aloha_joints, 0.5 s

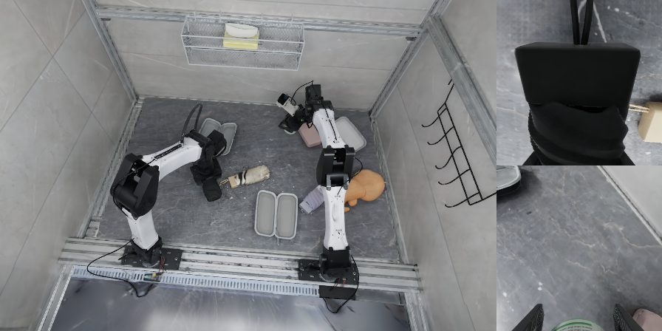R joints 8 148 140 -52 -30 -45, 584 -144 88, 35 55 -76, 86 -51 2, 60. L joints -31 103 76 -63 0 -57, 284 143 63, -1 0 -100, 46 -89 0, 48. Camera -180 -24 985, 51 2 -86, 7 -100 2
[-0.532, 1.806, 1.321, -1.104, -0.003, -0.996, 0.52, 0.133, 2.581, 2.444, -0.904, -0.529, -0.779, 0.64]

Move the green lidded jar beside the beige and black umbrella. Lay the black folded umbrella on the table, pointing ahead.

[-0.532, 1.806, 1.321, -1.104, -0.003, -0.995, 0.04, 0.132, 2.573, 2.469, -0.916, -0.535, -0.776, 0.20]
